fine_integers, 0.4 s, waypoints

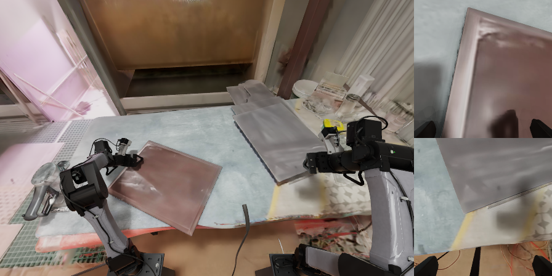R 272 -369 303, 48 -1 -88, -1 -100 1, 92. L 485 452 39, 59 -38 -71, -28 -92 26, 92. Camera -54 19 825, 66 2 -75, 1 -100 -2
27217,-36852,30309,30358,-56,7732,9200,48480,45236,3898,26087,-2518,9612,9200

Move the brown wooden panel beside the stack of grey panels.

27186,-35636,30197,30286,599,8113,9200,45775,46334,10513,26031,-2621,10132,8334
